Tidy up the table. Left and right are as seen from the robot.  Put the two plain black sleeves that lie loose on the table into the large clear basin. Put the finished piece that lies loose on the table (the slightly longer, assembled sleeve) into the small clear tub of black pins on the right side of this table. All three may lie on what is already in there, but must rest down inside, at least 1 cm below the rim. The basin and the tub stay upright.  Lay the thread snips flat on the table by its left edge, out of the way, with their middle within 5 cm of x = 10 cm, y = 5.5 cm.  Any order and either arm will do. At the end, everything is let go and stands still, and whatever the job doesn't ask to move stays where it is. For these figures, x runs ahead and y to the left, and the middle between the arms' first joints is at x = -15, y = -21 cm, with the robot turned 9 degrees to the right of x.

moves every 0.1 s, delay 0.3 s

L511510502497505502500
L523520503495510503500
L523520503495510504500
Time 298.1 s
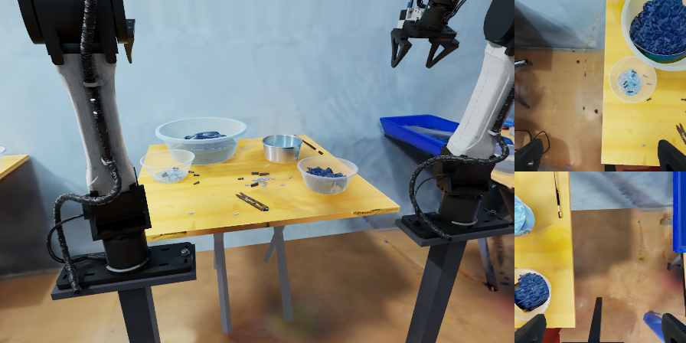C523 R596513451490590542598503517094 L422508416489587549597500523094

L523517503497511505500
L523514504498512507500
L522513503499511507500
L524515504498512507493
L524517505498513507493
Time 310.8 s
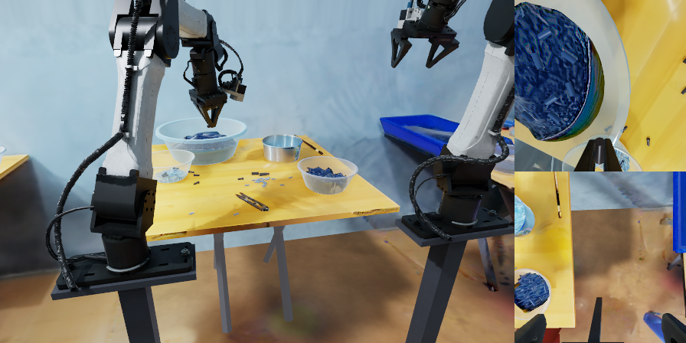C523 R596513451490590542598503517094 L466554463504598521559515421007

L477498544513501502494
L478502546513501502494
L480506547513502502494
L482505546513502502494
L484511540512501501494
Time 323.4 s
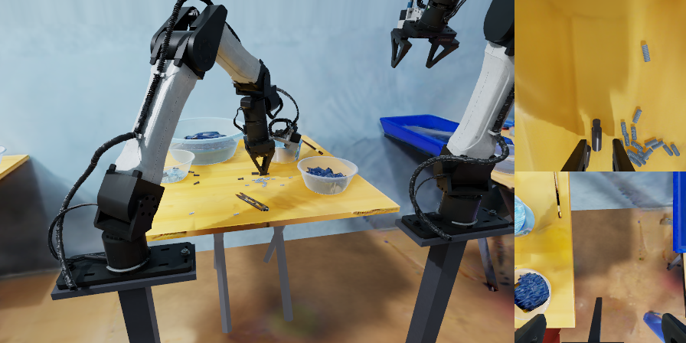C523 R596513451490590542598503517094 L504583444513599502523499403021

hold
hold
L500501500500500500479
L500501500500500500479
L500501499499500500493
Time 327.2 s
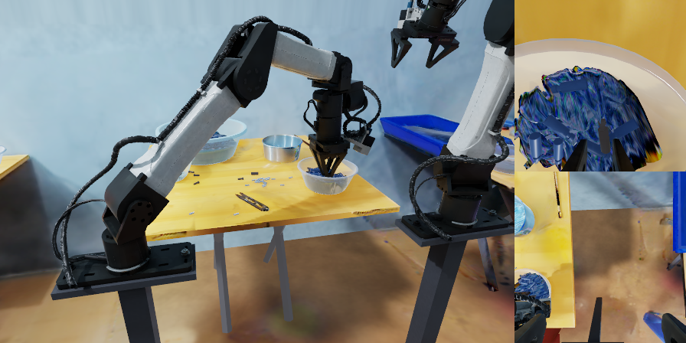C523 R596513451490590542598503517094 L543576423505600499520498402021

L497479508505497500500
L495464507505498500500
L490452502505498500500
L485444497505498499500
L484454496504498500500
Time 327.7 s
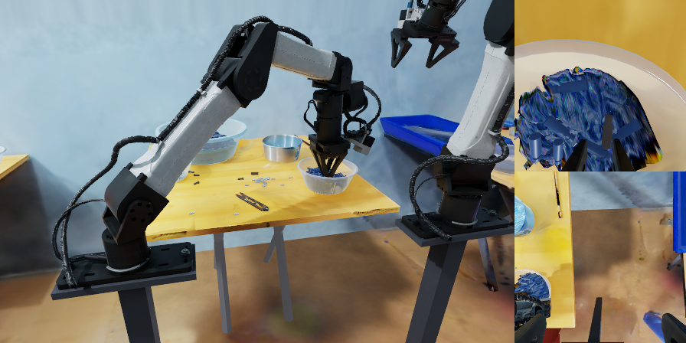C523 R596513451490590542598503517094 L543576423505600500521499402021

L487458498505498499500
L490465501505498499500
L492472501504498499500
L492475502504498499500
L493475502504498499500
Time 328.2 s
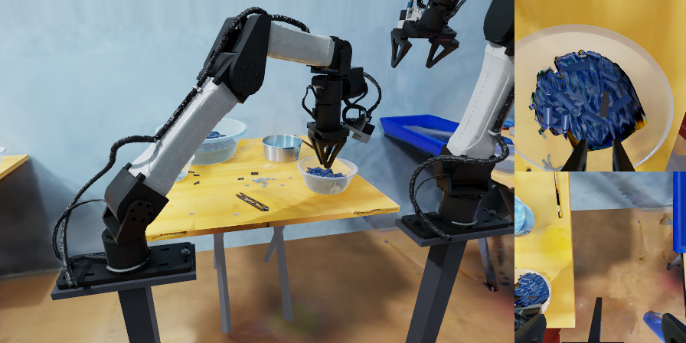C523 R596513451490590542598503517094 L541568422504600500521499402021

L494476502504498499500
L496482502503499499500
L498491503
L500498503
L502500503
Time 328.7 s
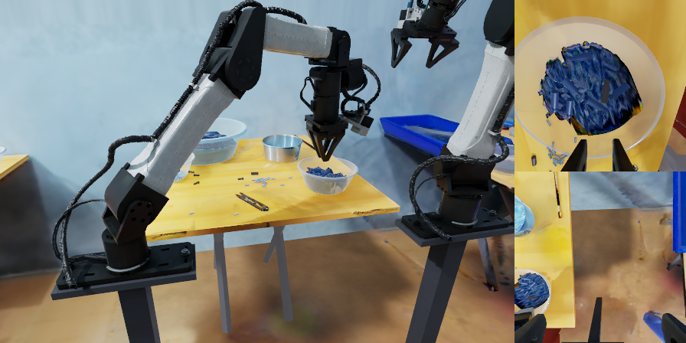C523 R596513451490590542598503517094 L539562422504600503522502403021

L503500502
L503500502
L503501501
L502502501
L501503501
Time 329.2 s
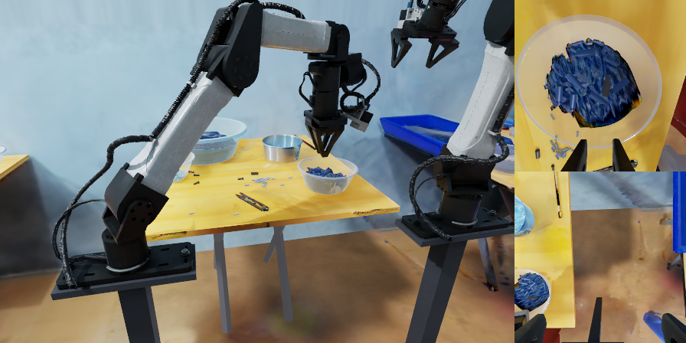C523 R596513451490590542598503517094 L539561422505600504522503403021

L500504500
L500505499
L500505499
L500505500
L500504500
L500504500
L500504500
L500504499
L500504499
L487493508501502499500
L473482516503503497500
L462480522504504496506
L459472527506505494506
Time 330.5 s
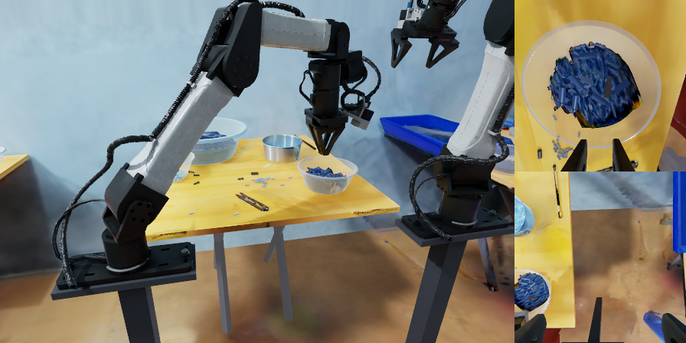C523 R596513451490590542598503517094 L539560423505600504522503403021

L463467529509507491500
L477472521508507492500
L478484518506508494507
L476493518504508495507
L469498520503508496500
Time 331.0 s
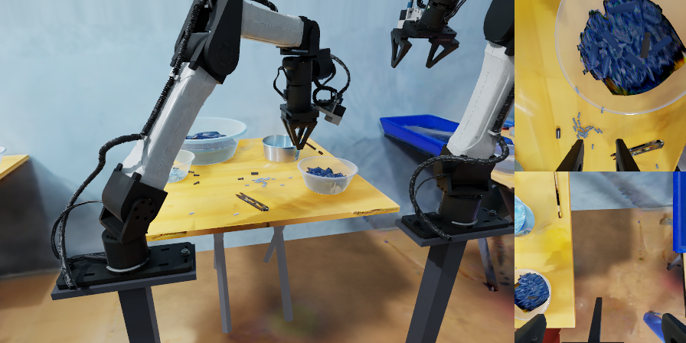C523 R596513451490590542598503517094 L522558432505600506521504402026

L475493518504507495500
L479495517503507494500
L482500515502508495500
L481505514501509495500
L484506512500508496500
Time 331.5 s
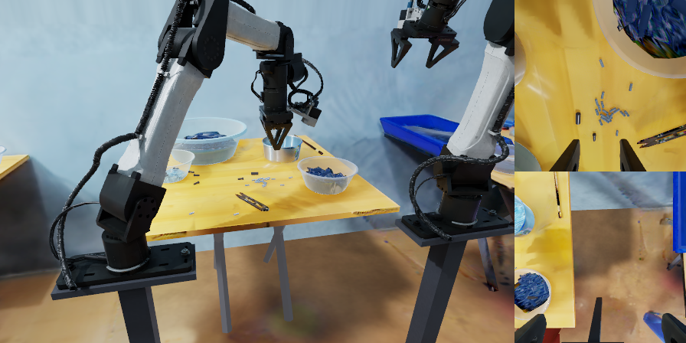C523 R596513451490590542598503517094 L509562440503600505517504402033

L488510510499506497500
L494513507499506497500
L497518503498505498500
L498521502496504498500
L497521502496503498500
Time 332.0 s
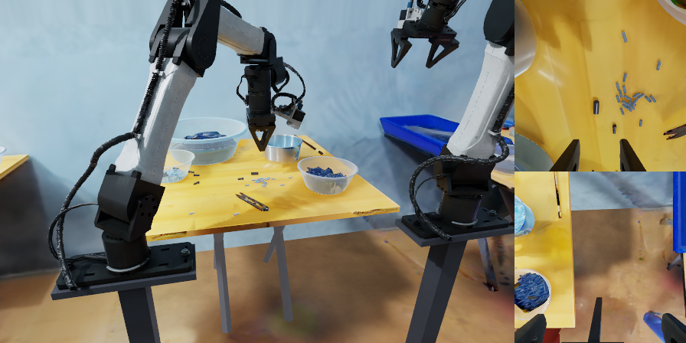C523 R596513451490590542598503517094 L502565445504600505511505401033

L498517502497503498500
L499514501497503498500
L500513500497503498500
L499515500497502498500
L498514501497502498500
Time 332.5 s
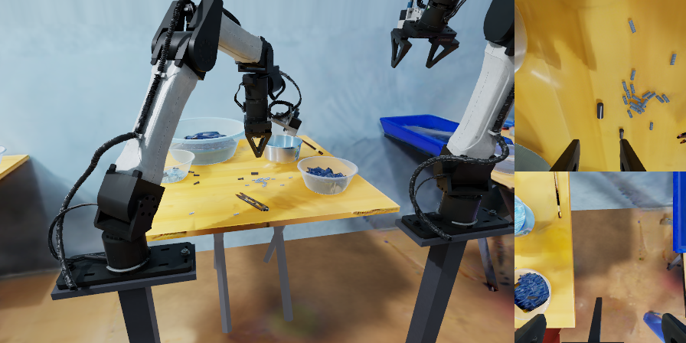C523 R596513451490590542598503517094 L500570446502600503508503400033

L499511500498501498500
L500509499498501498500
L502507498498501497500
L502507497498501498500
L501507497498501498500
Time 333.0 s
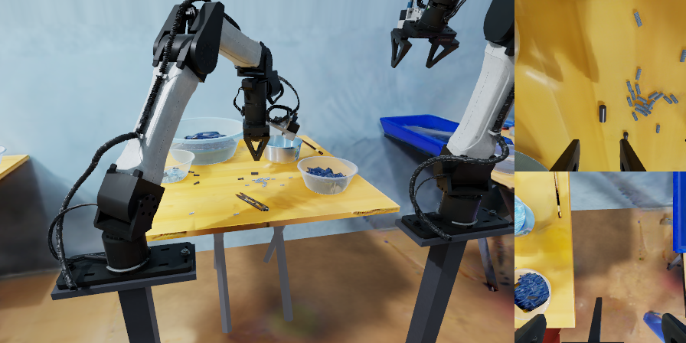C523 R596513451490590542598503517094 L499573447502600502507501400033

L501507497498501498500
L501505498498501498500
L502503499
L502501500
hold
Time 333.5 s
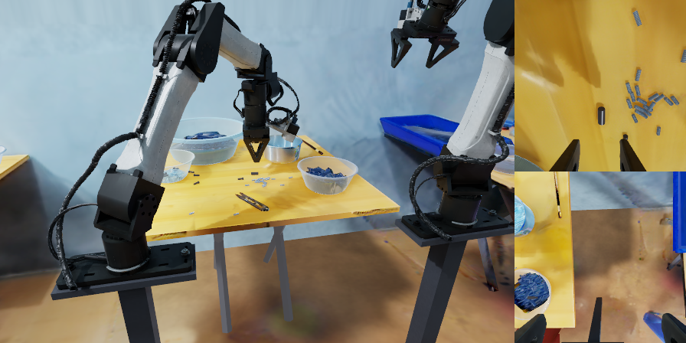C523 R596513451490590542598503517094 L499574446502600501506500400033

hold
hold
hold
L496507501
L493513502
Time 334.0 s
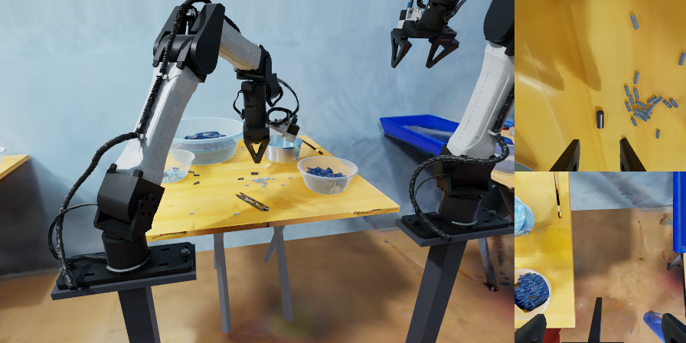C523 R596513451490590542598503517094 L500574446504600500506500400033

L493519502500499500500
L496518502
L500514503
L503511503
L503509503
L502508502
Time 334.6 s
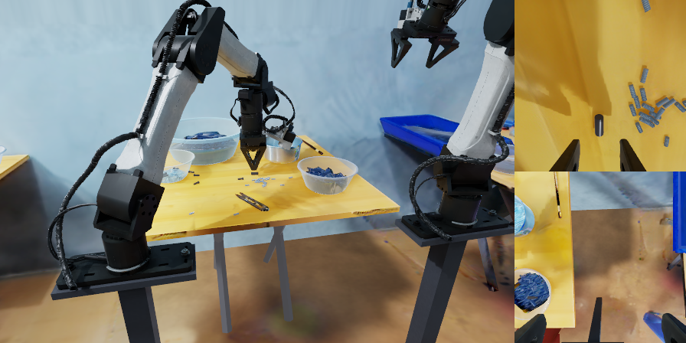C523 R596513451490590542598503517094 L497581446503600499506498400033

L501509500
L501509499
L501509498
L501506499
L501504500
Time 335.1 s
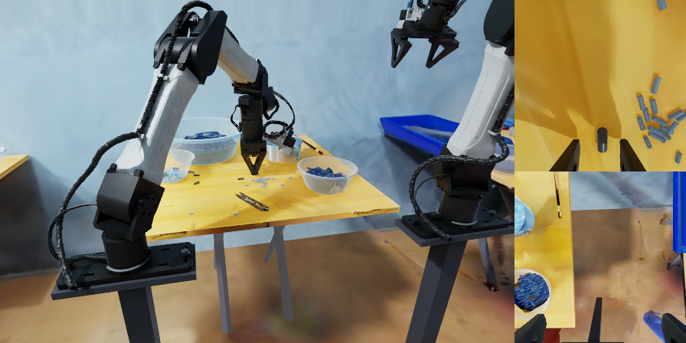C523 R596513451490590542598503517094 L498584446504600500506499400033

L501504499
L501504499
L501504499
L501504499
L501504499
L501504499
L501504499500500500467
L501504499500500500467
L500504497499500500488
L500503497499500500494
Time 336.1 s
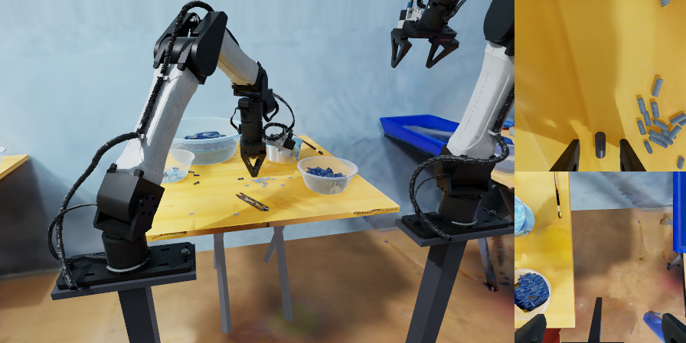C523 R596513451490590542598503517094 L498584447504600500507500400012

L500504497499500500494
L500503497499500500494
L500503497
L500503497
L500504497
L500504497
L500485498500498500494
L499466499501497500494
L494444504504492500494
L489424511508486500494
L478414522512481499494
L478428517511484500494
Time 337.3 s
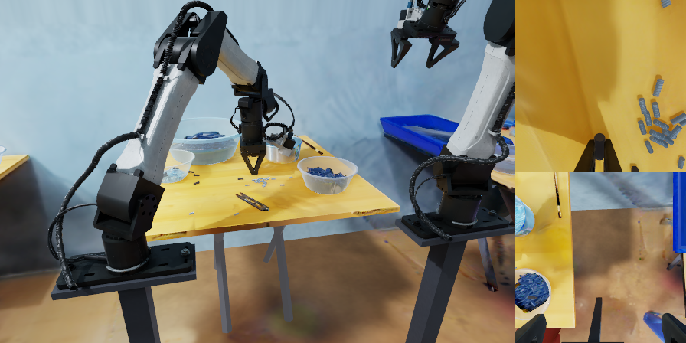C523 R596513451490590542598503517094 L498582446503600499507499400007

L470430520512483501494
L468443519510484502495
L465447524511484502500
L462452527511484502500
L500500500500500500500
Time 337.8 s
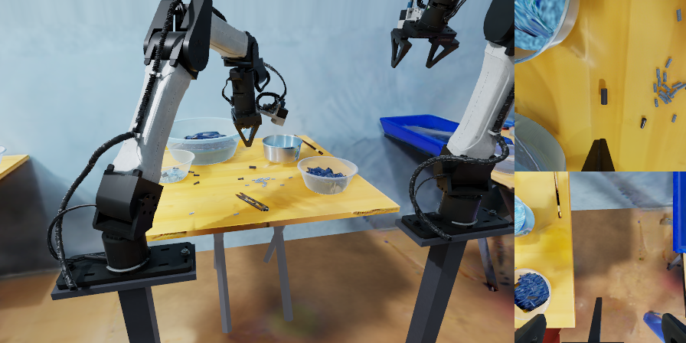C523 R596513451490590542598503517094 L492564455507599509524507403000

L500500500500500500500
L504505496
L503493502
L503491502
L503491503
